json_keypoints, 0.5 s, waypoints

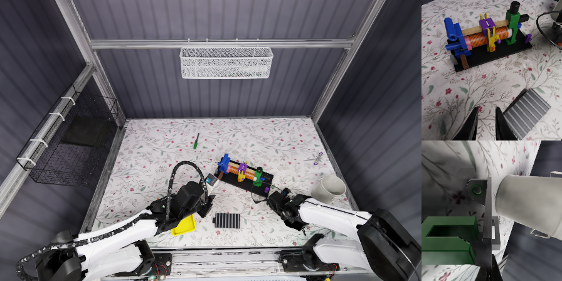R 162 -351 54, 33 -72 -61, 29 -54 79, 4. L 207 56 134, 55 -56 -61, -72 -70 -1, 21. Camera -123 62 872, 63 -1 -78, -2 -100 0
{"right": {"points": [122.4, -264.3, 126.9, 159.0, -344.2, 44.2, 166.0, -357.0, 63.1]}, "left": {"points": [140.5, 123.3, 207.4, 192.2, 41.4, 133.6, 221.6, 70.0, 133.9]}}

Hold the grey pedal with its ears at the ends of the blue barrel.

{"right": {"points": [119.1, -267.4, 179.6, 151.5, -350.4, 98.6, 158.5, -360.6, 114.3]}, "left": {"points": [140.5, 122.9, 207.5, 192.5, 41.1, 133.8, 221.8, 69.7, 134.1]}}
